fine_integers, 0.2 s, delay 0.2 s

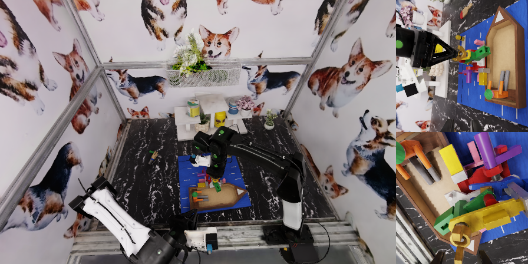R 211 -5 181, 0 0 -100, 94 -34 0, 26. L 27 90 257, 74 -49 -46, -57 -10 -82, 16. Camera -145 74 863, 66 -1 -75, -3 -100 -2
21136,-523,18113,-25661,-18031,-15,2557,2710,9010,25652,-15732,18831,-14397,1650

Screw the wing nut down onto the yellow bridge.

21144,-465,18179,-25650,-18020,-3,2556,3431,7010,25182,-13685,18518,-14088,1595
